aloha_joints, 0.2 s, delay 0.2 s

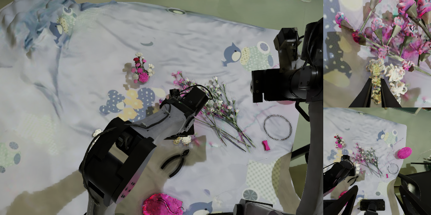R joints -14 77 100 -84 -5 -11, 280 -252 320, 48 -2 -88, -3 -100 0, 92. L joints -42 112 71 -37 -9 -41, 308 -38 15, 25 0 -97, -1 -100 -1, 18. Camera -27 33 886, 43 -3 -90, -8 -100 0
[-0.740, 1.962, 1.234, -0.646, -0.164, -0.721, 0.20, -0.244, 1.344, 1.738, -1.459, -0.085, -0.189, 1.00]

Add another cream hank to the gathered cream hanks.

[-0.727, 1.906, 1.278, -0.750, -0.156, -0.708, 0.18, -0.244, 1.344, 1.738, -1.459, -0.085, -0.189, 1.00]
